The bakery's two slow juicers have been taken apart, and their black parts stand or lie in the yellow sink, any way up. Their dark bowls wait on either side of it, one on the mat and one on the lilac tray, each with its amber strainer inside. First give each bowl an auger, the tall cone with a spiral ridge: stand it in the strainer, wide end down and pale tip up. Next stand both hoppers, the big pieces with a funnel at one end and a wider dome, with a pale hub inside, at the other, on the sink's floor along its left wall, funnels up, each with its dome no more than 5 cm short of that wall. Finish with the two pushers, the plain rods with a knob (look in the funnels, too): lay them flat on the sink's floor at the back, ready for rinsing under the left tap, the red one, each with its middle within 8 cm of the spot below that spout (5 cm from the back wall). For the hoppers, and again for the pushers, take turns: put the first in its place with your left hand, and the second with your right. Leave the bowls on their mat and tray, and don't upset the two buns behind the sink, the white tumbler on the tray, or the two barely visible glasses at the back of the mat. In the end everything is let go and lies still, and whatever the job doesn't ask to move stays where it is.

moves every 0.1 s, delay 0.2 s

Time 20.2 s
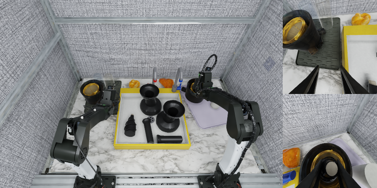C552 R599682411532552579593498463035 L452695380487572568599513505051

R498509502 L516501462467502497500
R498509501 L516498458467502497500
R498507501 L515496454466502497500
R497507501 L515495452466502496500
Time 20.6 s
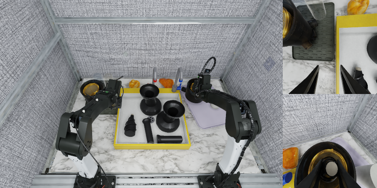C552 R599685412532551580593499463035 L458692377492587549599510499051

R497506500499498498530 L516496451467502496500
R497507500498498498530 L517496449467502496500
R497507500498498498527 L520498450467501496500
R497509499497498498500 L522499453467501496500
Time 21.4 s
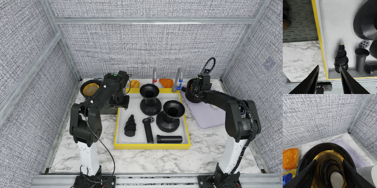C552 R599686412532549581593498464064 L472688363502600503600499490051

R492474469 L523524487474496498500
R493471475502501501500 L515522491479496498500
R495477480502501502500 L508517491483496499500
R498488482 L505511491486496500500
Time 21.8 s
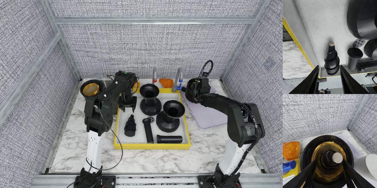C552 R595684405532551580594495465064 L482697364506598483599493491051

R500495485 L501508492488497501500
R501497489 L498507491488497501500
R501496491 L496506489489497502500
R502496491 L496505488489497502500
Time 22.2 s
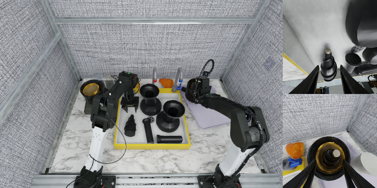C552 R594681402532549581594496465064 L485702368508597478599490493051

R502495491 L495504488490497502500
R502495492 L494504489490497502500
R501495493 L493505489490497502500
R501497496 L493504489490497502500
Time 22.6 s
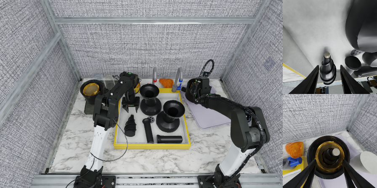C552 R594681401532550580593496465064 L486704369508597477599490494051

R501500498 L493502487490498502500
R500503499 L494499485491498502500
R500502500 L494498483491498502500
L494498483491498502500
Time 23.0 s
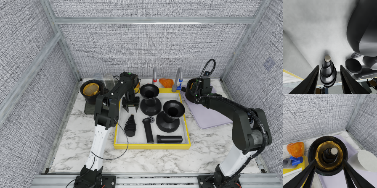C552 R594679400533550580593497464064 L486706371508597477599490495051

L494498483491498502500
L494498484491498501500
L495498486492498501500
L496499490494499501500
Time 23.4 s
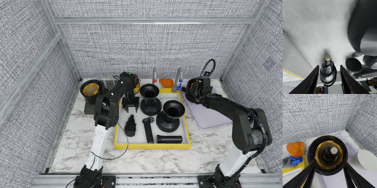C552 R594680399533551580593497464064 L485706370508596475599490495051

L498500493496500501500
L500500497
hold
hold
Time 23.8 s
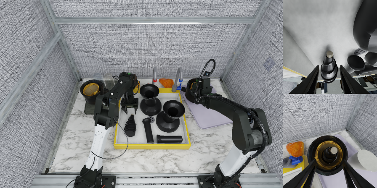C552 R594680399533551580593497464064 L484706367507595469600491497051

L500499498
L500499498
L500499498
L500499498
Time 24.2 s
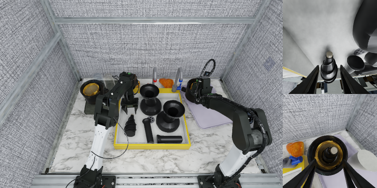C552 R594680399533551580593497464064 L484706367508595469600491497051

L500499498
L500499498
L499499498
L499499498
L499499498
L499499498
L499499498
L499499498
L499499498
L504510502503503497500
L508521506508505493500
L507527504507505493500
L508523510510504493500
L509510517512503493500
L508505516511502494500
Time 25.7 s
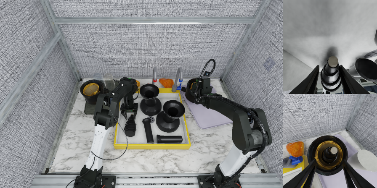C552 R594680399533551580593497464064 L483714361506592462600491496051

L507500516511501495500
L507500516511501495500
L507500516510501495500
L507500516510501495500
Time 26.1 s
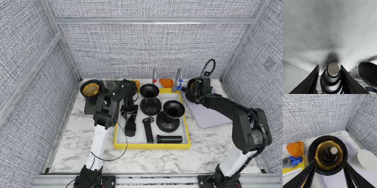C552 R594680399533551580593497464064 L483716361507592462599490495051

L507500516510501495460
L508500516510501495460
L506499516509501496465
L506499516508500497465
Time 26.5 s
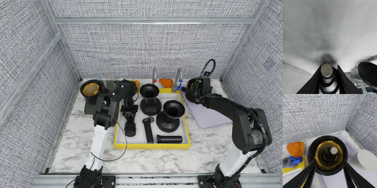C552 R594680399533551580593497464064 L483716361508593464599489494036

L506500515508500497465
L504493511506500498490
L502488507504500499490
L501481503
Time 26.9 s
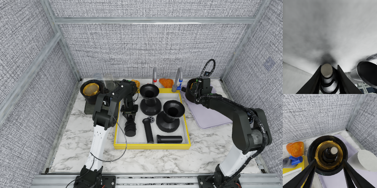C552 R594680400533551580593497464064 L483716362509593465599488493036

L499475499499500501490
L500467501500500500490
L499464499500500501490
L497471493497500501490
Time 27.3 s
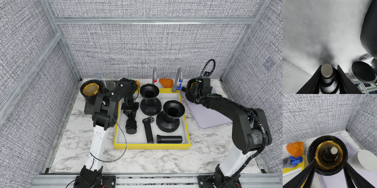C552 R594680400533551580593497464064 L485713366512595472599486492036

L496479489495500502490
L495484486494500502490
L495487486495500502490
L495488487495499502490
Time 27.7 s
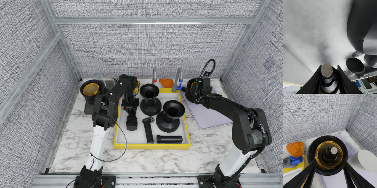C552 R594680400533551580593497464064 L486708368513596475598485492036

L496488488495499502490
L496489488495499502490
L497491491496499502490
L498494494497499501490
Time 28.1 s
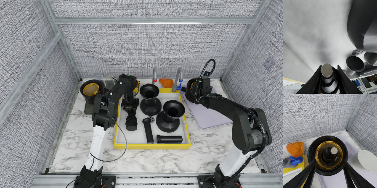C552 R594680400533551580593497464064 L485707367512596473599485492036

L498497496
L499499498
hold
hold
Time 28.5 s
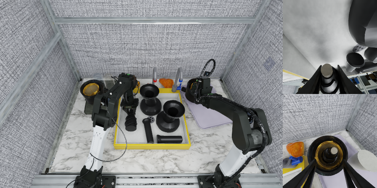C552 R594680400533551580593497464064 L485705365511595471599486492036

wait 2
L493493504503497503490
L485485507505494506490
L477475513510490509490
L470467519514487511490
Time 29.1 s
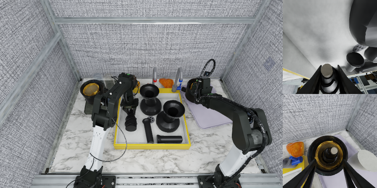C552 R594680400533551580593497464064 L484704365511595471599487494036

L464463525517485513490
L462462529519484515490
L462464530520484515490
L462466530520484516490
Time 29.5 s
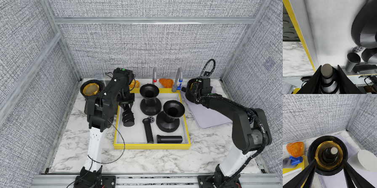C552 R594680400533551580593497464064 L477694370506599485600495505036

L462467530520485516490
L461466532521485517490
L461465531522484517490
L460464529523484518490
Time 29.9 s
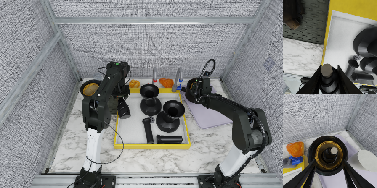C552 R594680400533551580593497464064 L468683378494600503598505519036

L459463526523483518490
L458462525523483519490
L458461526525483519490
L458460526525483519490
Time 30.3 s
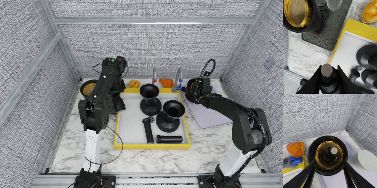C552 R594680400533551580593497464064 L459673382479596517593514534036

L458460525526483519490
L457460526526482520490
L456461527527482520490
L456461526526481520490
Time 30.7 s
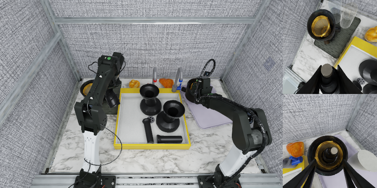C552 R594680400533551580593497464064 L449664385462588528584520550036

L455461527527481520490
L454460527528481520490
L453461529529481520490
L453462530529480520490
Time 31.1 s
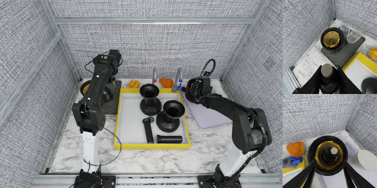C552 R594680400533551580593497464064 L439657389446577535573522565036

L453467530529479520490
L454472531528479520490
L456482535528479519490
L457493537526478519490
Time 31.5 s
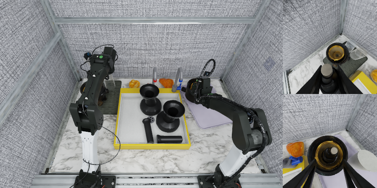C552 R594680400533551580593497464064 L427649394431561539559516579036

L462506537522480517490
L467514534518482515490
L477509526515486512490
L480506521515487512490
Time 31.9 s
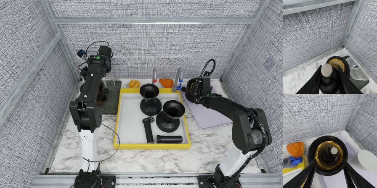C552 R594680400533551580593497464064 L417647401419547536544506590036

L481505519515488511490
L483504518513490511490
L484510515509491510490
L486514513506492509490
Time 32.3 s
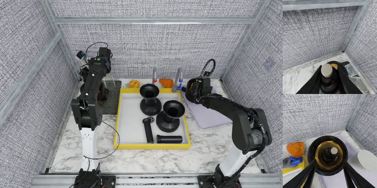C552 R594680400533551580593497464064 L413649405415540534537500593036

L488515512505492508490
L488516511505493508490
L488516510504493508490
L488514510504493508490
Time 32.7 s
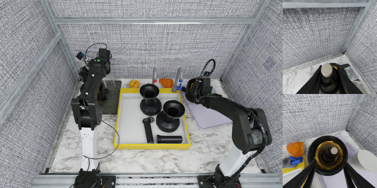C552 R594680400533551580593497464064 L411652406414538533535499594036

L489508509505493508490
L490506509506494508490
L490506509506494507490
L491505509505494507490
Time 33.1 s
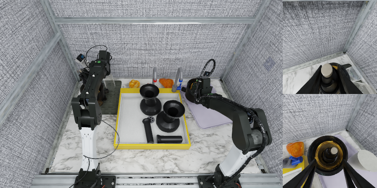C552 R594680400533551580593497464064 L411655406413538531534500594036

L491502508506494507490
L491502508505494507490
L491502508505494507490
L492501508505495507490
